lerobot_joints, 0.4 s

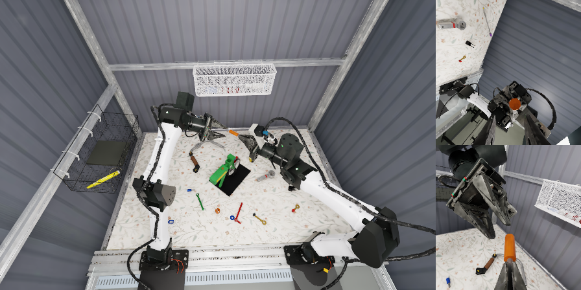R joints 31 78 63 15 -21 -12, 353 -26 370, 62 78 0, 77 -61 20, 5. L joints -16 119 143 -78 62 -65, 377 40 380, 2 -92 -38, 44 -33 83, 32. Camera -118 74 898, 64 -1 -77, -3 -100 -1
{"right_j1.pos": 30.8, "right_j2.pos": 78.0, "right_j3.pos": 62.9, "right_j4.pos": 14.5, "right_j5.pos": -20.9, "right_j6.pos": -11.9, "right_grip.pos": 5, "left_j1.pos": -16.1, "left_j2.pos": 119.0, "left_j3.pos": 142.7, "left_j4.pos": -78.1, "left_j5.pos": 62.2, "left_j6.pos": -65.3, "left_grip.pos": 34}

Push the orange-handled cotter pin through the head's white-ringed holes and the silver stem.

{"right_j1.pos": 30.6, "right_j2.pos": 78.0, "right_j3.pos": 62.8, "right_j4.pos": 14.3, "right_j5.pos": -20.7, "right_j6.pos": -11.6, "right_grip.pos": 0, "left_j1.pos": -18.9, "left_j2.pos": 119.2, "left_j3.pos": 142.6, "left_j4.pos": -73.5, "left_j5.pos": 59.9, "left_j6.pos": -69.8, "left_grip.pos": 33}
